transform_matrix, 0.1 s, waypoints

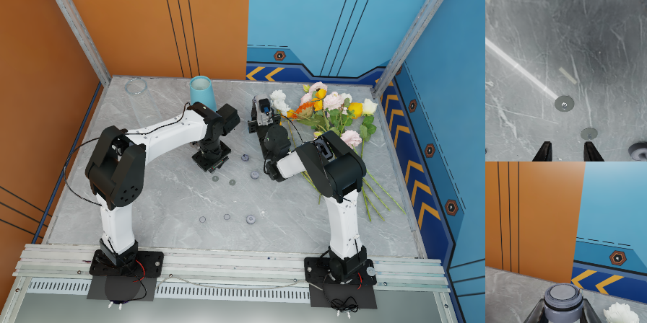R 483 -58 169, 96 25 16, 23 -97 11, 25. L 287 75 68, -1 -2 -100, 71 -70 1, 26. Camera -139 -12 837, 51 0 -86, 3 -100 2
right matrix: -0.183 0.232 0.955 0.483 0.066 -0.967 0.248 -0.058 0.981 0.109 0.162 0.169; gripper: 0.025
left matrix: 0.703 0.711 -0.006 0.287 0.711 -0.703 -0.025 0.075 -0.022 0.013 -1.000 0.068; gripper: 0.026

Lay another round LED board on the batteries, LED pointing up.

right matrix: -0.177 0.236 0.956 0.483 0.075 -0.965 0.252 -0.059 0.981 0.116 0.153 0.167; gripper: 0.000
left matrix: 0.698 0.716 -0.001 0.286 0.716 -0.698 -0.007 0.076 -0.006 0.004 -1.000 0.051
